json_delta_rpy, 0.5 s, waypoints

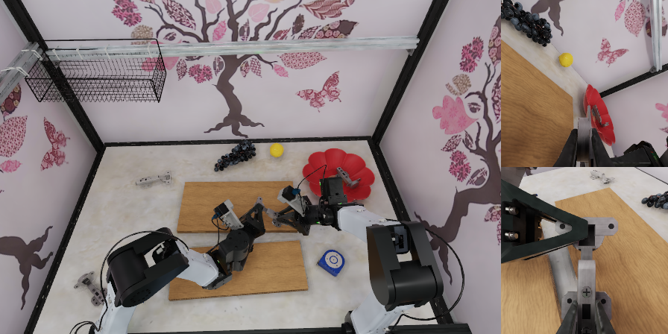R 335 -143 98, 26 81 -52, 93 -35 -7, 16. L 352 -67 122, 93 -35 -7, -14 -53 84, 11. Camera -115 -47 891, 63 -1 -77, -2 -100 -1

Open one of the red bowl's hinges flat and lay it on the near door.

{"right": {"position": {"x": 4.6, "y": 4.8, "z": 4.0}, "rotation": {"roll": 4.4, "pitch": -3.9, "yaw": 0.4}, "grip": 0.00}, "left": {"position": {"x": 2.5, "y": 3.1, "z": 10.4}, "rotation": {"roll": -7.2, "pitch": 1.0, "yaw": 1.2}, "grip": 0.00}}
